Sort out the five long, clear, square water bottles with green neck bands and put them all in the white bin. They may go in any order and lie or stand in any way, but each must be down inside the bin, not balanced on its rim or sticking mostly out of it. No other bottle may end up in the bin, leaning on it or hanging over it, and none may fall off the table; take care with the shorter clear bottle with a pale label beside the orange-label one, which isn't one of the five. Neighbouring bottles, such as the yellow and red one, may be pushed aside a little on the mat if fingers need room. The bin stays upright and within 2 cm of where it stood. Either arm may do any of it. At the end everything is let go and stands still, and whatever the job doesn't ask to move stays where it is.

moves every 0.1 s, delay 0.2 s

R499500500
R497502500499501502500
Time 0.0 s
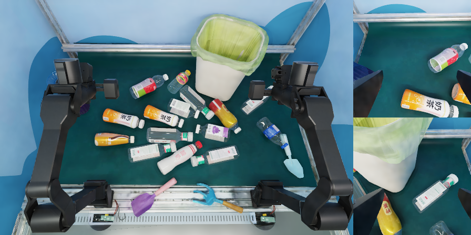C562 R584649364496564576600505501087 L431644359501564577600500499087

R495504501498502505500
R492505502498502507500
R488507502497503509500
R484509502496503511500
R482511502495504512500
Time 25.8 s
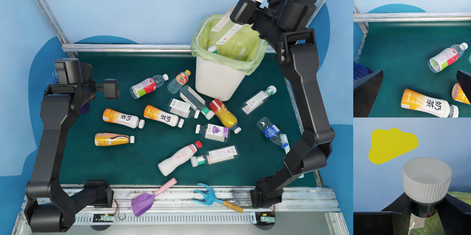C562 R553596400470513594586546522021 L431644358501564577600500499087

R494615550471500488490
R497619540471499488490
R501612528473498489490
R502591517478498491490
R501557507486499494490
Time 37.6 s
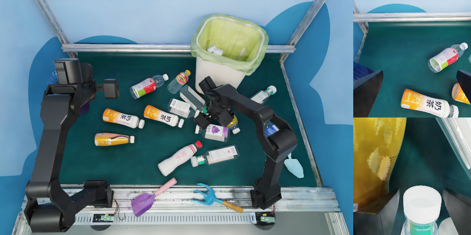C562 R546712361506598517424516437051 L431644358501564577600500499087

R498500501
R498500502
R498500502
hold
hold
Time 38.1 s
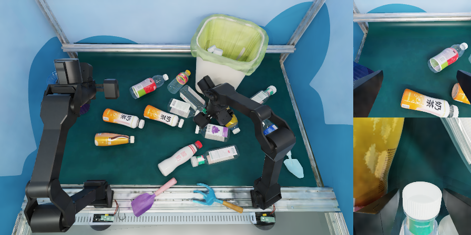C562 R544712362506598517424516437051 L431644358501564577600500499087

hold
R500500500500500500460
R500500500500500500460
R500500500500500500462
R500501500500500500464
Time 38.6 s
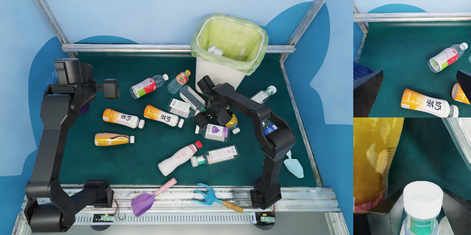C562 R544712362506598518424516437038 L431644358501564577600500499087

R500491502503498500464
R501483502507496499464
R502472503510494499490
R503465503512492498490
R502461502512489496490
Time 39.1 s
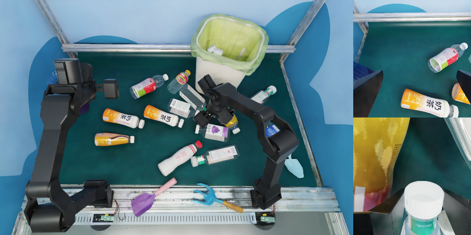C562 R544708363506597523426520436037 L431644358501564577600500499087

R502460501512486494490
R502458502511484494490
R502457502511484494490
R503458503511485495490
R504458503511485495490
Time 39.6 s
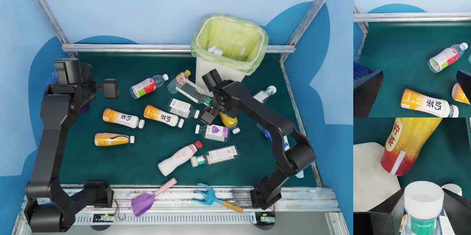C562 R545688365504590543444538427037 L431644358501564577600500499087

R505458504511485495490
R506459505510486494490
R506459506511487494490
R507460506511487494490
R506462505511487494490
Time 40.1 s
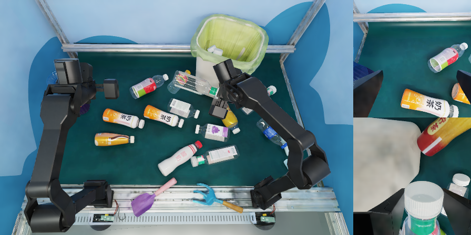C562 R547667368498581559467555423037 L431644358501564577600500499087

R507462506512487494490
R508463506512488493490
R508464506512489493490
R508465507513489492490
R507467507513489492490
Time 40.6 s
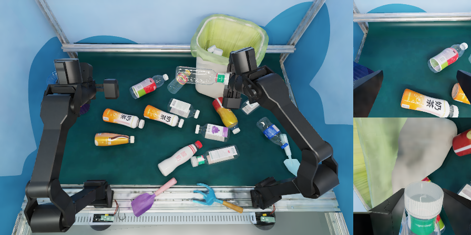C562 R550648372491568572491572431037 L431644358501564577600500499087

R508468508512490491490
R508469508512491490490
R508470509512492489490
R507471509512493488490
R507472509512493488490
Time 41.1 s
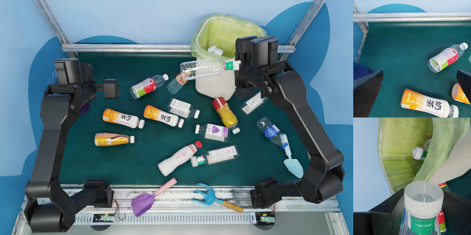C562 R554632376486554583514584448037 L431644358501564577600500499087

R507473509512493488490
R507474509511494487490
R506473510511495487490
R506475510511495487490
R506475509511495486490
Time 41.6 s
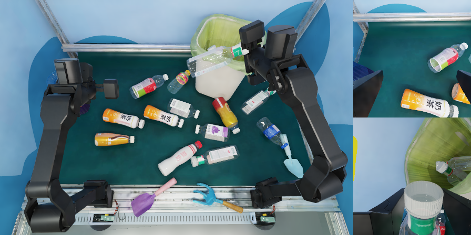C562 R557617381485539591537587469037 L431644358501564577600500499087

R505476509510496486490
R504476509510497486490
R503478509510497485490
R503478509510497485490
R503479509509497485490
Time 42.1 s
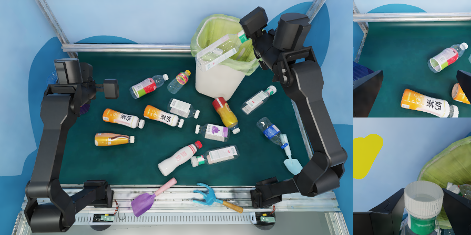C562 R559605386485526595559580488037 L431644358501564577600500499087

R503481509509498485490
R501482509508498484490
R501483509508498484490
R501485509508498483490
R501487509507499483490
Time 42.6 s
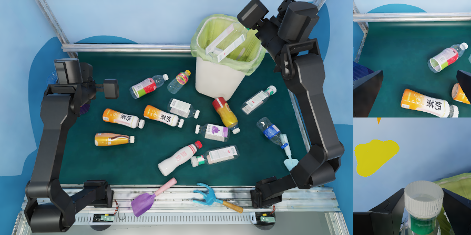C562 R560595391486515598578562502037 L431644358501564577600500499087

R500489509506500483490
R500490509506500483490
R501492508506500484490
R500492507506500485490
R500493506504501489490
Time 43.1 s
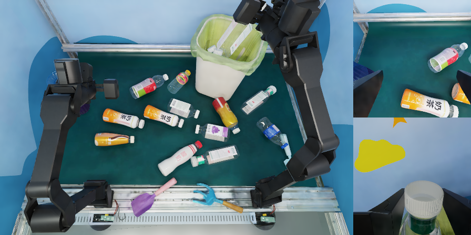C562 R559589395486508599593536510037 L431644358501564577600500499087

R500495505503501491490
R500496502502501495490
hold
hold
hold
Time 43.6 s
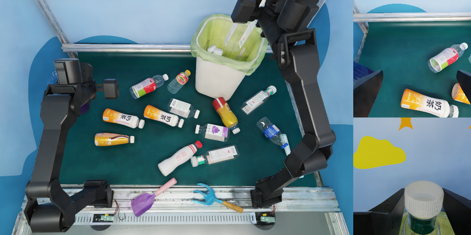C562 R559587398487504599597520512037 L431644358501564577600500499087

hold
R499509507498500499490
R498533525491502495490
R496564545483503489490
R496594559476504485490
R498612559473504483490
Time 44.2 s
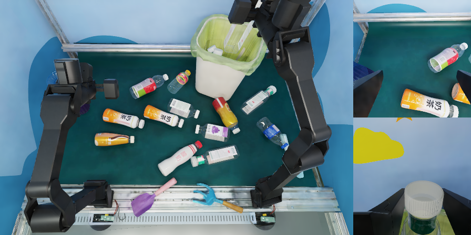C562 R558595404489512599598517509037 L431644358501564577600500499087

R501618551472504482490
R503611538474502483490
R504591524479501486490
R503558513487500492490
R502522505496500497490
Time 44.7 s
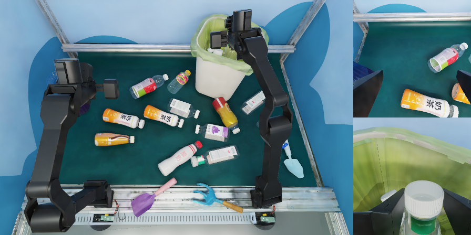C562 R558652427504556583599489503037 L431644358501564577600500499087

hold
hold
hold
hold
hold
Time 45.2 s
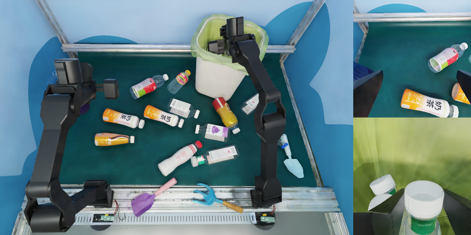C562 R559662429507561579599485504037 L431644358501564577600500499087

hold
R500500500499500500540
R500500500499500500540
R500499500500500500540
R500499500500500500526
R497489497502499502506
R495478493504499505500
R495467487504498507500
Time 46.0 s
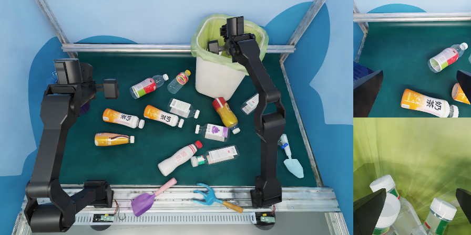C562 R559661429507561579599485504085 L431644358501564577600500499087

R495460483504497508500
R496458473502496507500
R497459467501495506500
R497462461499492504500
R497463458499491502500
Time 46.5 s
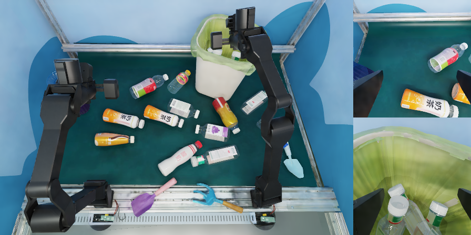C562 R557643420496556583600496507087 L431644358501564577600500499087

R496466458499491500500
R496468459500491500500
R496471462501491499500
R495473465502491499500
R496480473502493498500
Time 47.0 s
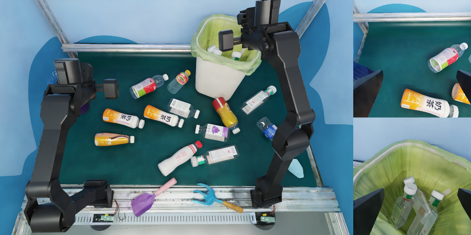C562 R555624400482556581598499522087 L431644358501564577600500499087

R497485479502494498500
R498491489501497499500
R500498497
hold
hold
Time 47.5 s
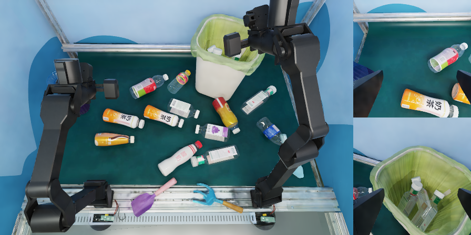C562 R553616390476554581595496531087 L431644358501564577600500499087

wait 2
R498501499500499499500
R492508497498496498500
R485517492496492495500
R478526487495488493500
R472534481493485491500
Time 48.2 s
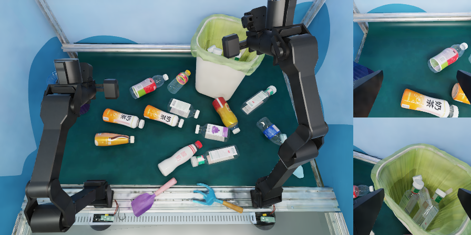C562 R551618389474556579594495534087 L431644358501564577600500499087

R468541476492482489500
R465546469491479488500
R465550462491476488500
R467554455491474487500
R470557449491473487500
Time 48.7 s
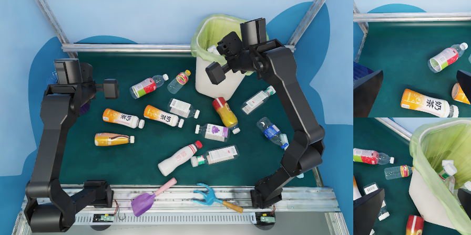C562 R536638376464571561577487562087 L431644358501564577600500499087

R474558444491472488500
R480557440491472489500
R486556438492472489500
R492554437492472490500
R498550438493473491500
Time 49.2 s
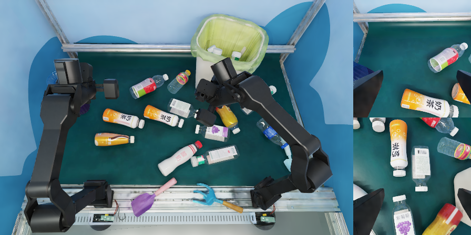C562 R523666347458586528537487592087 L431644358501564577600500499087

R502545442493475492500
R506540448494478493500
R508534455494481495500
R509527463495485496500
R508520473497489497500
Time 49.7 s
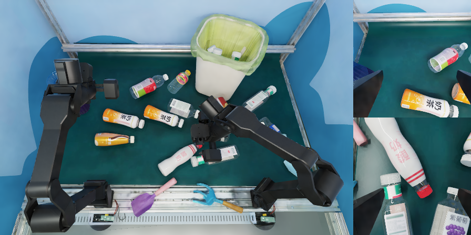C562 R524689317465594500493497600087 L431644358501564577600500499087

R505511484499493499500
R502504493
hold
hold
hold
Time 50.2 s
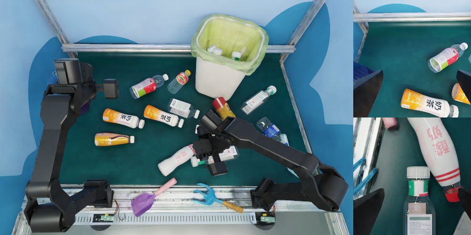C562 R527695307468594492479501598087 L431644358501564577600500499087

hold
R500506500500500499462
R499512500500500500462
R498516500499500500477
R497515501
R498510500500500500507
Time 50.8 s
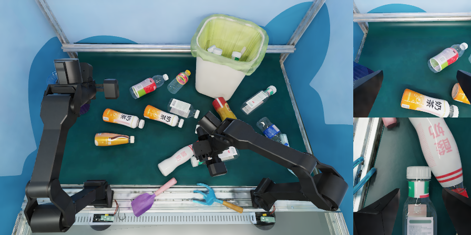C562 R527698307468594492479501598045 L431644358501564577600500499087

R499510500
R500513500
R500516500
R500516500
R500510501
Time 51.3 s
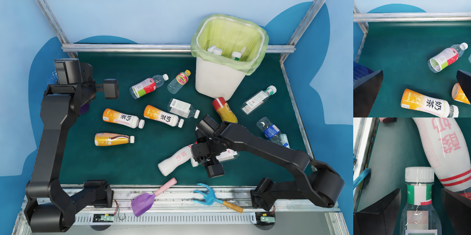C562 R526705307468594491479502598047 L431644358501564577600500499087

R500510500
R500512500
R500515500
R499510501
R500505500500500500460
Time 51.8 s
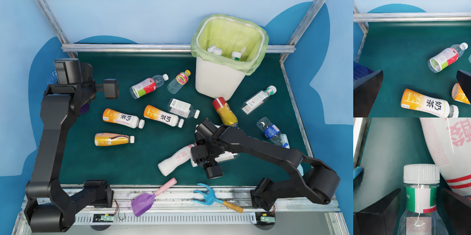C562 R526711307468594491479502598047 L431644358501564577600500499087

R501502499500500499460
R500501500500500499468
R500501500500500500479
R500496500500500501480
R500490500500501502480
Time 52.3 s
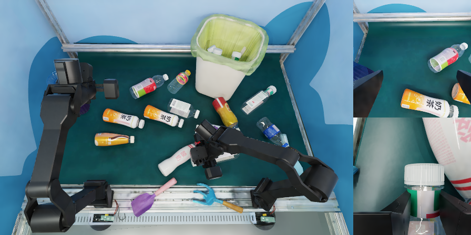C562 R526713307468594492479502598022 L431644358501564577600500499087

R500484501501502502490
R500480502502503503490
R500476504503504504490
R500473506503505504490
R501470510504507505490
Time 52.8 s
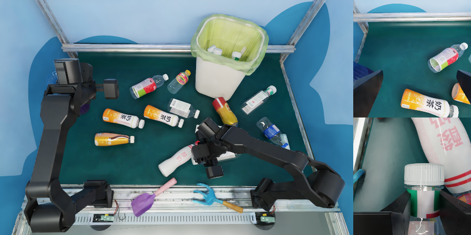C562 R526706308464593494482499598022 L431644358501564577600500499087

R502469513504509505490
R502466517505510506490
R502464519506511506490
R504462523507513506490
R505461526507514506490
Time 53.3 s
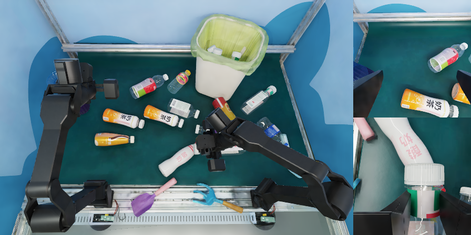C562 R526691315456590507496491600022 L431644358501564577600500499087

R506459529507514507490
R507458530508515507490
R508457531508516507490
R509456532509516508490
R510456534509516508490
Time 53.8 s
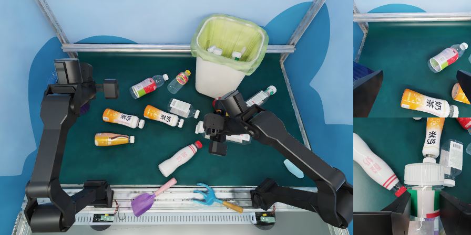C562 R529671329451582529523479595022 L431644358501564577600500499087

R510455535509515508490
R511455536509515508490
R512456536509515508490
R513456536510514508490
R513456536510513508490
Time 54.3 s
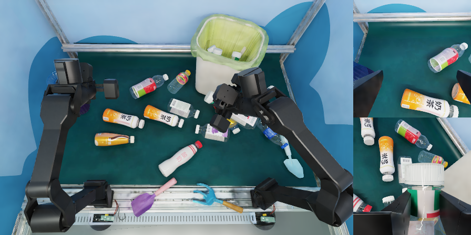C562 R533648348452569555550471581022 L431644358501564577600500499087

R513456536510513508490
R513456536510513508490
R513459536510512508490
R513461535511511507490
R513462533511509507490
